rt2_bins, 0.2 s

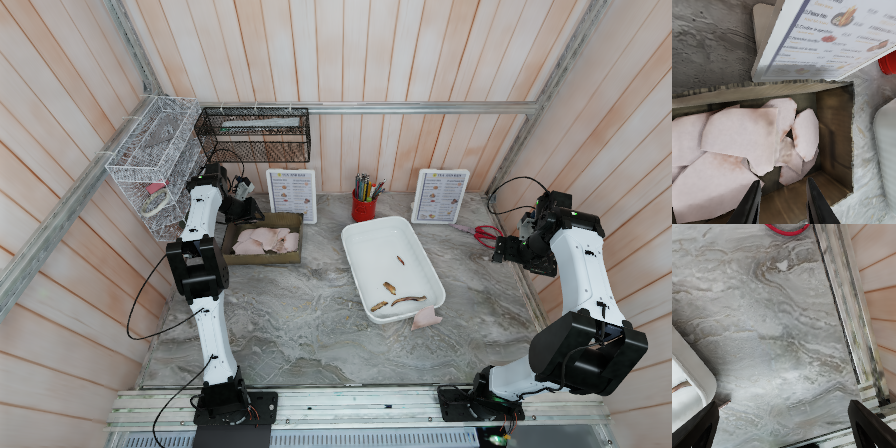R 294 -415 199, 24 -9 -97, -36 -93 0, 94. L 517 308 130, 29 -44 -85, -12 -90 42, 32. Camera -110 52 879, 63 0 -78, -1 -100 -1

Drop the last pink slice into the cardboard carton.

0 128 128 128 128 128 128 0 116 100 128 136 118 111 164
